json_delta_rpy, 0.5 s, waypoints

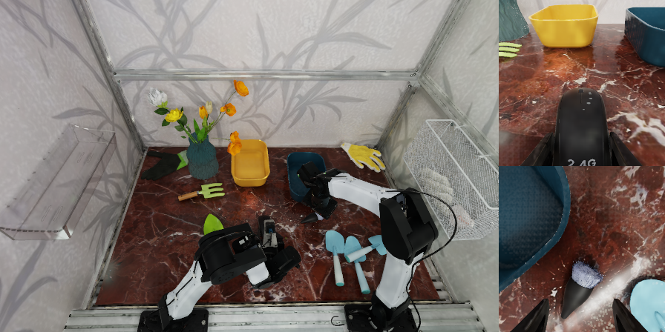R 354 -182 74, 24 -20 -95, -67 -74 -2, 61. L 287 14 23, 95 4 -31, 4 -100 0, 51. Camera -155 98 900, 66 -3 -75, -2 -100 1

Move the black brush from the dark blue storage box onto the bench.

{"right": {"position": {"x": -4.8, "y": 5.5, "z": -4.0}, "rotation": {"roll": 10.8, "pitch": 15.4, "yaw": 63.0}}, "left": {"position": {"x": -0.8, "y": 0.1, "z": -3.7}, "rotation": {"roll": 1.0, "pitch": 0.6, "yaw": -0.4}, "grip": 0.11}}
